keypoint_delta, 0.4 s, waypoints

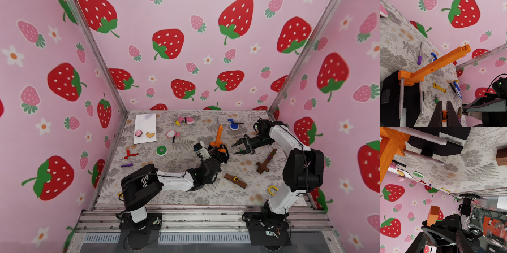R 235 715 422, -83 55 -5, 26 31 -91, 37. L 128 702 418, 35 18 92, 59 -80 -7, 7. Camera 886, -1 78 63, 100 1 0

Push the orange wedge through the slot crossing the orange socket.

R492520498493476510471456510 L500500500496505500504495500
